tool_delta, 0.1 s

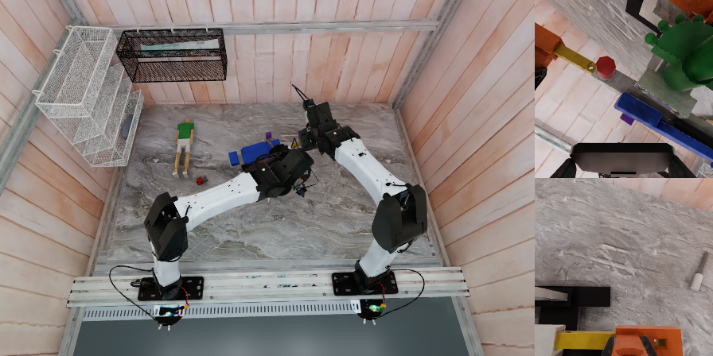R 132 766 592, -11 74 66, 96 -8 26, 18. L 28 749 499, 1 54 84, -76 55 -35, 64. Camera 966, -1 87 49, 100 1 0

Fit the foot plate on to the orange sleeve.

R500494503502499499482 L500500500500500500458
